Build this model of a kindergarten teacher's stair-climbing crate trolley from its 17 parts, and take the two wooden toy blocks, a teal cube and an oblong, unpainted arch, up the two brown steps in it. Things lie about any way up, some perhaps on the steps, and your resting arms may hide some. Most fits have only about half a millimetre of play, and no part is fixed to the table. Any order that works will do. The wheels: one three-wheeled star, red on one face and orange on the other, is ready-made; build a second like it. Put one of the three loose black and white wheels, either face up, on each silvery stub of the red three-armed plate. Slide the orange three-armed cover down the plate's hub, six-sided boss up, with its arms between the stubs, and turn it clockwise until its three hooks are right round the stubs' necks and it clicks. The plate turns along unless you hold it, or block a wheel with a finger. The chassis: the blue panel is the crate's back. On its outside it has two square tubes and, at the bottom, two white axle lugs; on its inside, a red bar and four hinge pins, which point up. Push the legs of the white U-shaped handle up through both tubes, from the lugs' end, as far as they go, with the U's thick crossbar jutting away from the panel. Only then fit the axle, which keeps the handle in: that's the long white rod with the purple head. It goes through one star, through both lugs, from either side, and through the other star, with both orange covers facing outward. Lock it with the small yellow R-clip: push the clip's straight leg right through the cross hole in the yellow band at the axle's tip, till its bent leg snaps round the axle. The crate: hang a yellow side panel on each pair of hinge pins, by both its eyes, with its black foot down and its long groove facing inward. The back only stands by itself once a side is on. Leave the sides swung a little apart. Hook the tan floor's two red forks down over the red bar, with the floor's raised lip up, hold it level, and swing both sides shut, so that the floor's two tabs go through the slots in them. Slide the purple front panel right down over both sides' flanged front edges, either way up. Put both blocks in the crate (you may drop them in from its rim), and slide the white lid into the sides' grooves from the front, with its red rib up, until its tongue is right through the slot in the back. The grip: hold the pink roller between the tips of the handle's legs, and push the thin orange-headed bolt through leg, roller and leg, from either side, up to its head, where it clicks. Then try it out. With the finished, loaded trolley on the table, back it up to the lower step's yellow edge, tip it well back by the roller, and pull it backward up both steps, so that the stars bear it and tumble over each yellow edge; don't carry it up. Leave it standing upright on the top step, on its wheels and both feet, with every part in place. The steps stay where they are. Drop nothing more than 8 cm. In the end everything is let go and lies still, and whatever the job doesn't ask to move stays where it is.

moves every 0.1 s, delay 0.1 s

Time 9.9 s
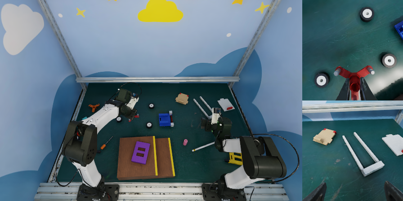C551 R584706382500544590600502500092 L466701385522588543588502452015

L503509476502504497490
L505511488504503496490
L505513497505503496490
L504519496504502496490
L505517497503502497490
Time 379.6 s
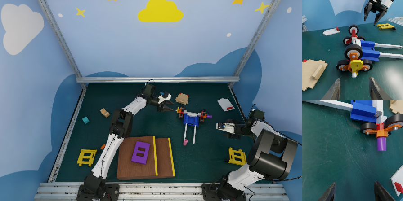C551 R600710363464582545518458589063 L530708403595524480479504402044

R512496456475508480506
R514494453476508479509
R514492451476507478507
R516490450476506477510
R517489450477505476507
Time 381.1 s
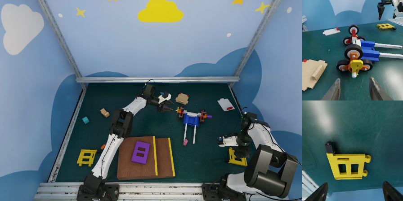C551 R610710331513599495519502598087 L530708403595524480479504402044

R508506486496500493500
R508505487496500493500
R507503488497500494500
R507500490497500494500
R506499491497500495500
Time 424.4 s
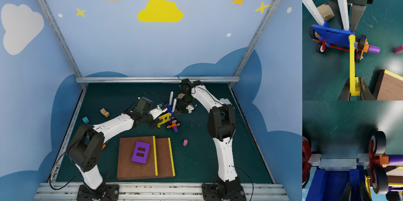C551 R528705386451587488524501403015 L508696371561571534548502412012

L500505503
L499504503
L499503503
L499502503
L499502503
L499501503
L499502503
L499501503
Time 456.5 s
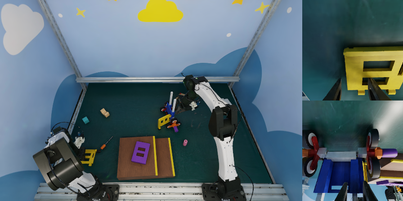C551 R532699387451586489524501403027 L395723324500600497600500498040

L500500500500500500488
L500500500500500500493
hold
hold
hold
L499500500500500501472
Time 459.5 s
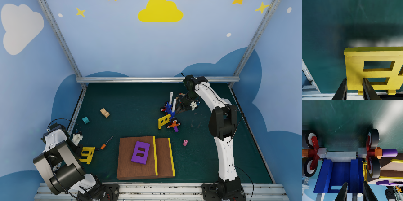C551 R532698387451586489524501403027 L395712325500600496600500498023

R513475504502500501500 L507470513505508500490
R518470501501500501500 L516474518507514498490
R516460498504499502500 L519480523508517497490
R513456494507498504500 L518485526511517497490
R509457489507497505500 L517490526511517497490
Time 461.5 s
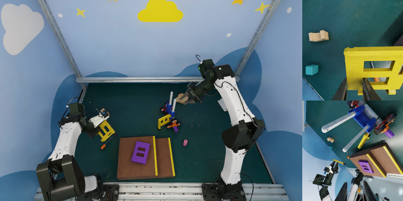C551 R534657375437578506563555445027 L424695358520588542564521426023

R484480484523474507500 L541484526523526497490
R484481484522474507500 L542483524523526497490
R484480485523474507500 L543481522523526497490
R484481486523474507500 L544480520524526497490
R484482485523474507500 L544479517524526497490
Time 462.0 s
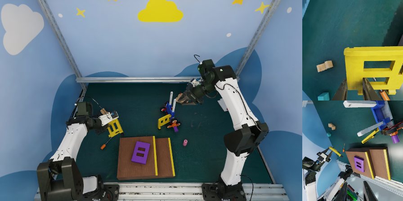C551 R530653370433575504573566481027 L439691365536578551539537415023

R485482485523474507500 L545479514524526497490
R485483484523474507500 L545478512525526496490
R485483484523474508500 L546477509525526496490
R485484483523474508500 L546476506525526495490
R485483484523474508500 L546475505525527495490
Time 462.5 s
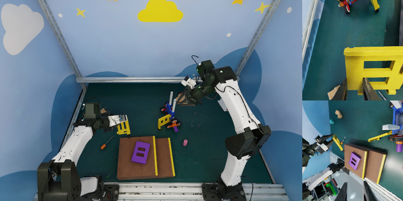C551 R527650365431572501571569516027 L453688366552567552515553417023

R485484485523474508500 L545475502525526495490
R484484485523474509500 L545476499526526495490
R485485484523474509500 L545476495526526494490
R485485482523475509500 L544476492526526494490
R486485483523475509500 L543474490526526494490
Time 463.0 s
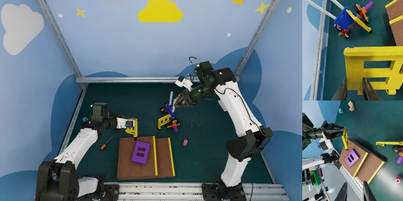C551 R524648361428570498561565546027 L466684365567556549497568426023

R485485483523475510500 L543474488527526493490
R485486485523475510500 L542475484527526493490
R485488484523475510500 L540476482526526492490
R485488485523475510500 L538476479526526492490
R486488484523475510500 L537477477527525492490
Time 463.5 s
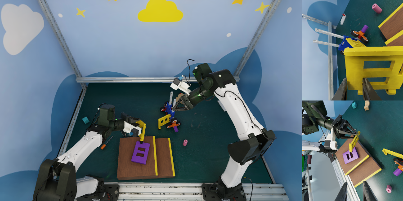C551 R520646355426567493540552576027 L481680359583542537481584448023

R486489485523474510505 L534480476525524492490
R485491484522474511505 L530481475524522492490
R485493484521474511500 L520481483519516492490
R485495483521475511500 L513484489515511493490
R485496484521475511500 L507485494511508494490
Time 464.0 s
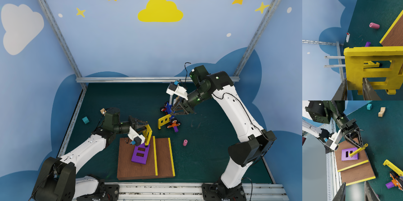C551 R517647350426566487514534593031 L490678353591532527477592468023

R485497483521474511500 L506487495509507495490
R483503485520474510500 L506489495507506496490
R482509485519473509500 L505489495507505496490
R482521488513476507500 L504491496506504497490
R482529492509479504500 L503493497504503497490
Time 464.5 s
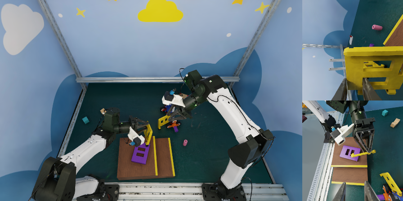C551 R513651345427566479487516598031 L491676352592529525478594473024

R483535496505483502500 L502496498503502498490
R481540499501488499500 L501498499
R482542500498493497500
R483540500498496496500
R486532501498498497500
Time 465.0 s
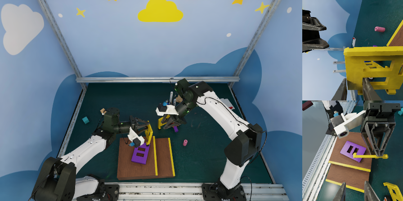C551 R508664342433567469471514595031 L492675351594526524480595477024

R485526500
R485521499
R486519498498500499500
R487515498
R488512499
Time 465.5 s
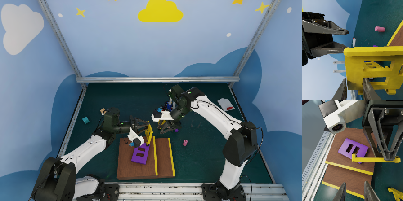C551 R504672341435569468470516594031 L492675351594526524480595477024

R489513498
R490513498
R491513497
R491512498
R492509498
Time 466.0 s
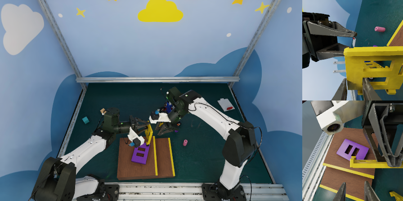C551 R502676340435569467470516594031 L492675351594526524480595477024

R494505499
R495505499
R496505499
R496505499
R497504498
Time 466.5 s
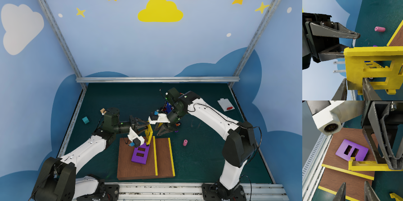C551 R501676340435569468470516594031 L492675351594526524480595477023

R497504498
R498504499
R498503500
R499502500
hold
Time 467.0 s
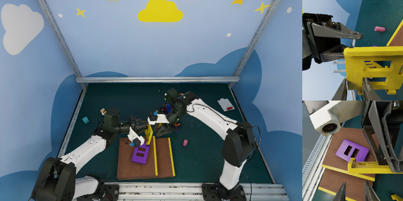C551 R501677340435569467470517594031 L491675351594526524480595477023

hold
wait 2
R495503497
R491508495
R488511494
R487510495
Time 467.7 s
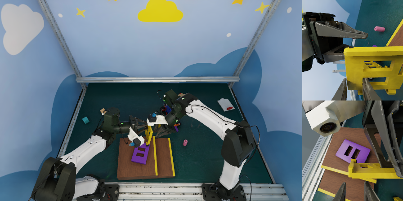C551 R499680339436569466470518594031 L491675351594526524480595477023

R489507499
R491505501
R492505501
R493505501
R493506500
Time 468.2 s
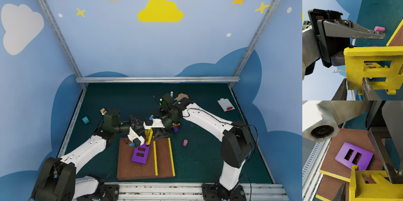C551 R495683336436568466469518593031 L491675351594526524480595477023

R493506501
R494506502
R496504503
R497502503
R498501503
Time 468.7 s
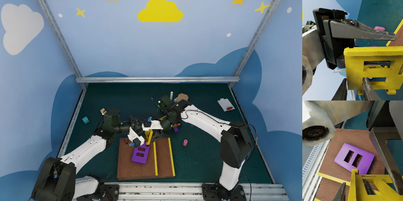C551 R494685336436568466470519594031 L491675351594526524480595476023

R498500503
R498500503
R498500502
R498500502
R499500502
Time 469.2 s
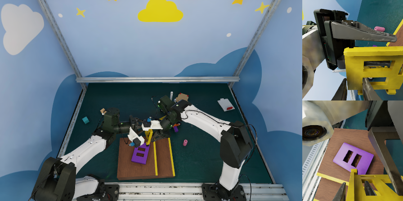C551 R494685336436569466470518594031 L491675351594526524480595476023

hold
hold
hold
R499499500500500500489
R499499500500500500489
R500499500499500500493
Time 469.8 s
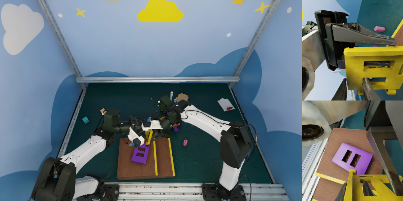C551 R493685337436569467471517594021 L491675351594526524480595477023

R500498499
R500498499
R500498499
R500498499499500500479
R500498499499500500479
R500498499500500501484
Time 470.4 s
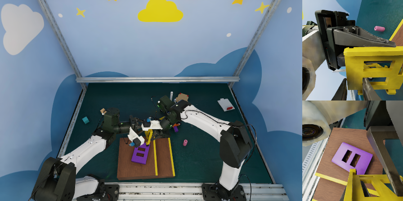C551 R493685337436569467471518594016 L491675351593526524479595476023

R500498499500500501484
R500498500500500501484
R500498500
R500498500
R500498500
R500498500
R500498500
R500498500
R500498500
R500498500
R500498500
R500498500
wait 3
L500500500500500500514
R499498499 L500499500500500500510
R499498499 L500500500500500500508
hold
hold
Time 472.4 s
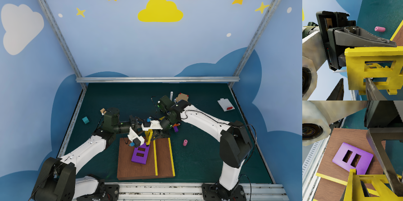C551 R493685336436569466471518594016 L492675351594526524480595477033

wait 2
L496499500
L492498500
L488497499
L487496497
L489496497
R503502499 L490496497
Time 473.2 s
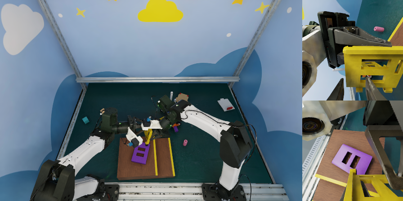C551 R493684337434568467470517594016 L489674350594526524480595475033

R503502499 L500500500500500500500
R502503499 L500500500
R502503499
R502503499
R502503499 L498500503
R502503499 L497499505499498500500
R502503500 L484496513499493500500
R502503500 L472494519499489500500
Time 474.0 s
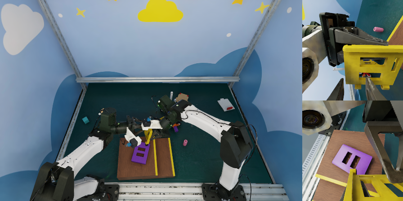C551 R493684337434568467470517594016 L488674350593526524480595475033

R502503500 L469493521499488500500
R501503500 L468490522500487500500
R501502501 L468489524500486500500
R501502500 L469489525500486500500
R508491508500502499490 L467489527500484500500
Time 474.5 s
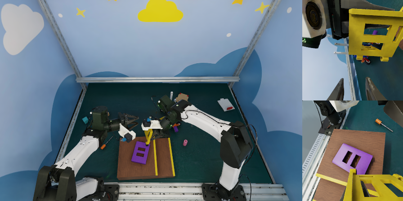C551 R493685337435568467471517594016 L475672359588526540485595471033

R515480516500504498490 L465490529500483500500
R514479516501504499490 L472493524500485500500
R512474526503509497490 L482495517500490501500
R510475528502513492490 L491496510501494501500
R505473532502518489490 L493495509501496501500
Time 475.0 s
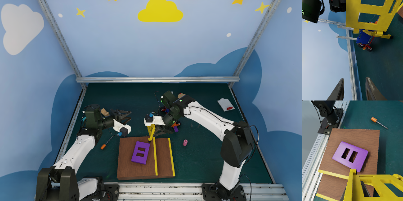C551 R497678341436572472477518596016 L468671364582526550489594468033

R501476535501522488490 L494495508501496501500
R500488535498526486490 L494495508501496501500
R498497536496528486490 L495497507501497501500
R496499537497530487490 L496500504
R495498537498530489490 L498501502
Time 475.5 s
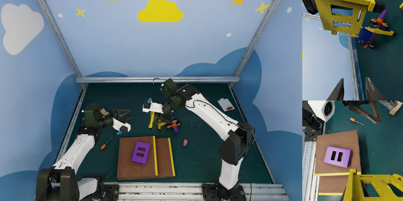C551 R497668354441580492507516598016 L467670366581526553489595469033

R493499536499530491490
R492500536500530493490
R492504538500531494490
R491506539501531495490
R489508541501531496490
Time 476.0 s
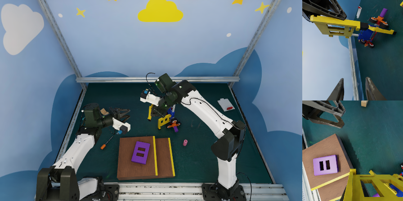C551 R495667363448585508538514591016 L466670367580527553489594469033

R488510542502531497490
R487513543503531499490
R487515543504532500490
R485517544506532501490
R483517546508532502490
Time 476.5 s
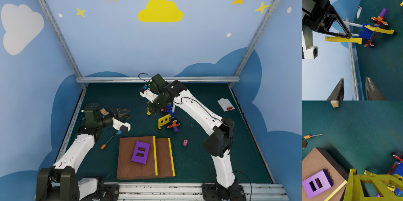C551 R493674374462589524570511570016 L466670367580527553489594469033

R482521547508532503490
R482523547509532504490
R483527547510532505490
R484529546510532505490
R487518537510524505490
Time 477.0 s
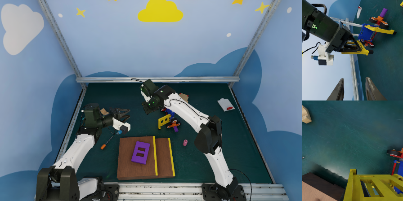C551 R489686385475589538590508542016 L466670367580527553489594469033

R489521537510524505490
R490522538511525505490
R491516533510521505490
R495520533509520503490
R498516532508519502490
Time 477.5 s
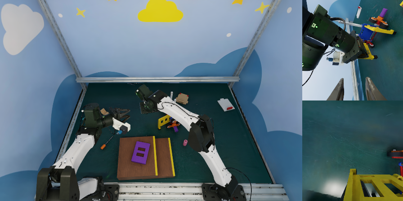C551 R489698391485588545598506520016 L466670367580527553489594469033

R499512534509519502490
R500510530508517502490
R508510524505514499490
R512508520503511497490
R513506518502509497490
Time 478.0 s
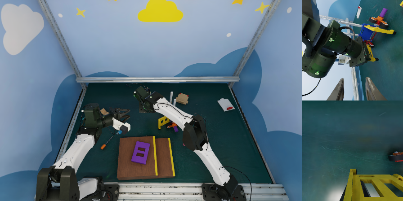C551 R488702397491587549600507507016 L466670367580527553489594469033

R514506517502508496490
R516508517502508496490
R517509517502508495490
R517510517501507495490
R515508517502507496490
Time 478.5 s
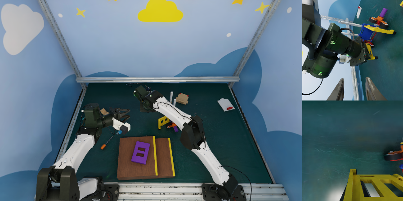C551 R490703398496588548600504502016 L466670367580527553489594469033

R513507515502506497490
R511506513502505497490
R508504513503504498490
R507504514504504498490
R508506513504504498490
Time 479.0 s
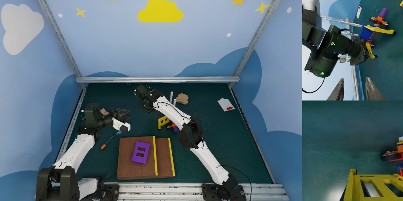C551 R492703399498589546600502500016 L466670367580527553489594469033

R506505512503504498490
R504504510503503499490
R500503506
hold
R498497500
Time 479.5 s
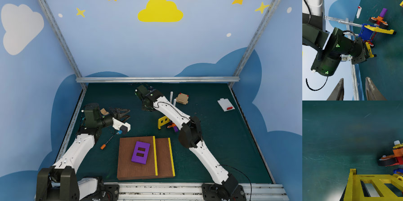C551 R494705402502587549600500496016 L466670367580527553489594469033

R498498499
R498498499
R498497498
R498494499
R498494499
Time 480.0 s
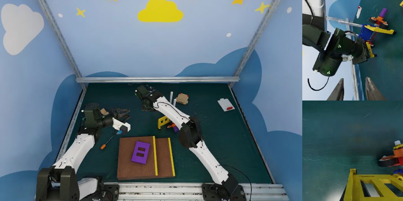C551 R494706402503587549600499496017 L466670367580527553489594469033

R499494499
R499493500
R499493500
R499492500
R499492500
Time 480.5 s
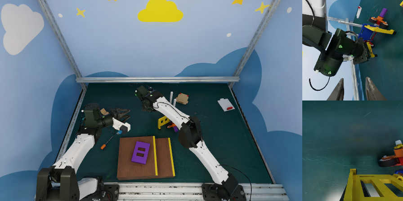C551 R494707402503587548600499496016 L466670367580527553489594469033

R503495500
R506498500
R508498500
R507498503
R506500505
R508501505
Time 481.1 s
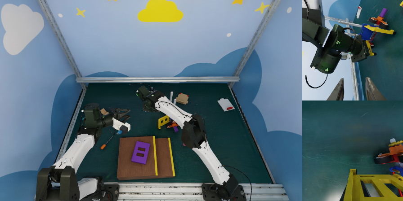C551 R496705401502587549600500496017 L466670366580527553489594469033

R508501504
R508501503
R505503503
R503505503
R501507502
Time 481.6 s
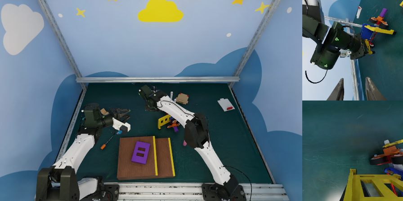C551 R499704401502587550600500495017 L466670366580527553489594469033

R501507501
R501505502
R501503502
R501504501
R501504501
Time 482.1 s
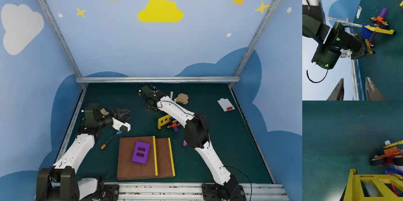C551 R499705402502587550600500495016 L466670366580527553489594469033

R501504500
R500502500
R499502499
hold
hold
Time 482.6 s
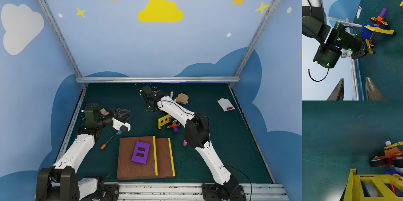C551 R500706402502587549600500496017 L466670366580527553489594469033

R500501500
hold
R500502500
R500504500
R500505500
R500505500
R500504500
R500504501
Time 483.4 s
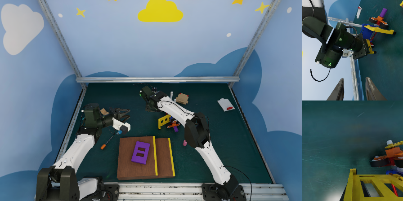C551 R500708402502587549600500496017 L466670366580527553489594469033

R500503500
R500502500
R500502500
R500501500
hold
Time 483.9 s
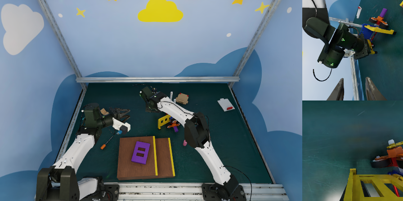C551 R499709402502587549600500496017 L466670366580527553489594469033

hold
hold
hold
R500501500
R500502500500500501490
R500503500
